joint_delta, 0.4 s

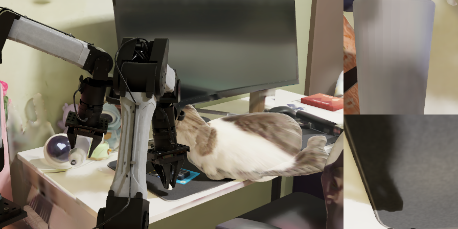R joints 30 122 91 -67 7 -42, 328 -64 34, -7 -17 -98, 95 -31 -1, 15. L joints -30 94 68 -75 -12 -74, 226 140 100, -6 27 -96, 67 -70 -24, 40. Camera -550 -797 578, 73 61 -30, 64 -77 0

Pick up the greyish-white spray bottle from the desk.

R501510483525507497494 L499519425611513452495
